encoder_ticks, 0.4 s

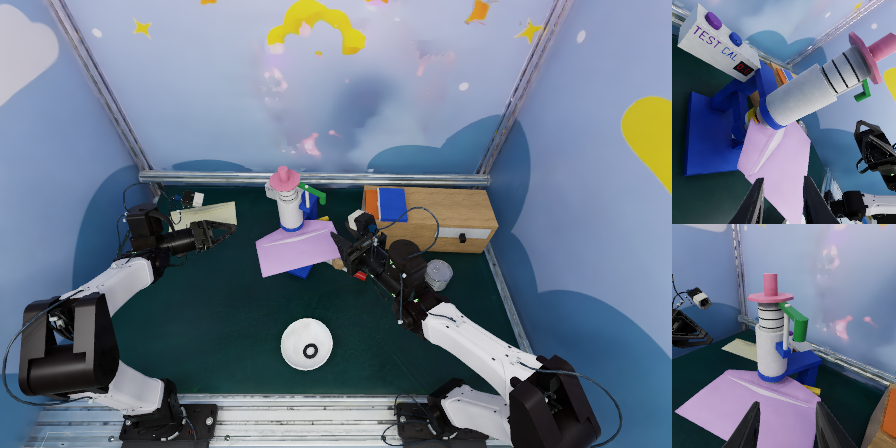R joints 32 67 38 27 -8 -3, 329 -77 293, 77 63 -4, 63 -77 4, 40. L joints 8 88 51 11 67 -31, 383 199 231, 47 -87 -17, -44 -40 80, 28. Camera -131 -47 880, 63 -2 -77, -1 -100 2
2418,2812,2478,2351,1955,2009,40,2134,3052,2624,2178,2808,1695,28

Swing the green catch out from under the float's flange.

2463,2906,2607,2333,2089,2037,40,2115,3111,2807,1957,2745,1978,21
